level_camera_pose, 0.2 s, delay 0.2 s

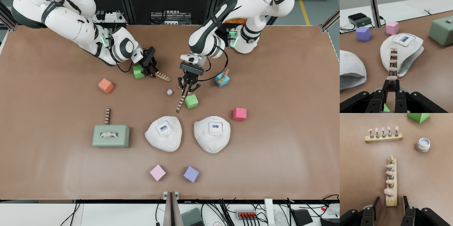R -99 1045 643, 53 81 -24, -43 1 -90, 46. L 84 924 426, -30 60 -74, -92 3 40, 17. Camera 1065, 0 95 32, 100 0 0
R475761411553581476457501410046 L521731357470560426408503540017

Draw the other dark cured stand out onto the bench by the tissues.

R475761411553581476457501409046 L503732353460561432414500551000
